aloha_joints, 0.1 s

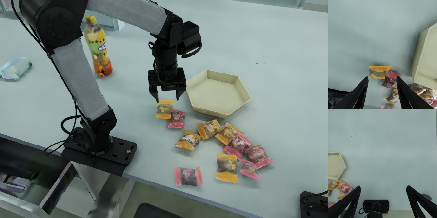R joints -12 76 97 -85 -5 -12, 271 -353 307, 45 1 -89, 2 -100 0, 95. L joints -33 85 51 -54 0 -57, 202 179 58, 3 -2 -100, 40 -91 2, 59. Camera -279 25 551, 64 22 -73, 32 -95 -1
[-0.580, 1.484, 0.889, -0.950, 0.002, -1.000, 0.63, -0.212, 1.335, 1.693, -1.475, -0.095, -0.211, 1.00]

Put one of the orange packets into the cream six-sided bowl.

[-0.578, 1.486, 0.887, -0.976, 0.004, -1.000, 0.62, -0.212, 1.335, 1.693, -1.475, -0.095, -0.211, 1.00]
